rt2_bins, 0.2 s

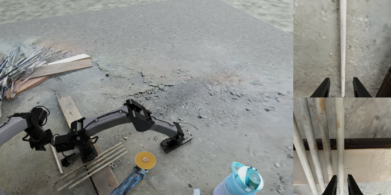R 127 53 95, 2 5 -100, 100 7 2, 19. L 313 232 71, -4 1 -100, 9 -100 -2, 40. Camera -294 -22 902, 58 -34 -74, -51 -86 0

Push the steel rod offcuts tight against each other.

0 126 128 139 130 128 128 204 128 129 109 128 128 128 143
